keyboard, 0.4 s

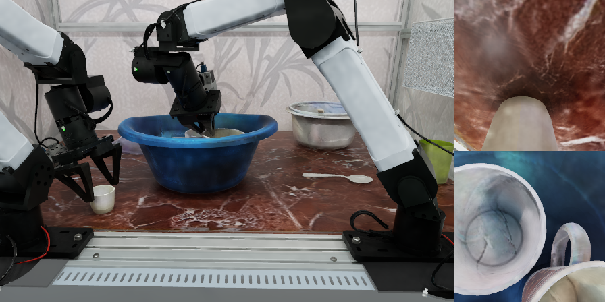R -45 182 719, 25 82 51, 95 -12 -28, 21. L -242 258 571, 29 96 -7, 27 -1 96, 75. Camera 303, 0 31 95, 100 0 0

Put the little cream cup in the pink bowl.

-
